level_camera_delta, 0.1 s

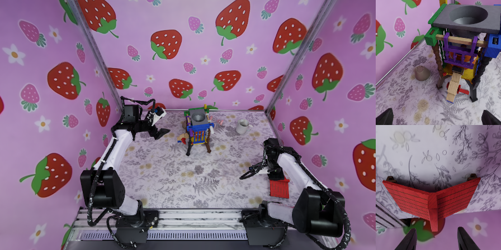R 447 782 308, 39 92 -2, 13 -3 99, 44. L -132 615 519, 71 49 51, 50 15 -85, 94. Camera 882, -1 77 64, 100 1 0

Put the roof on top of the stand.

R501500492496500500501 L500500500500500500501
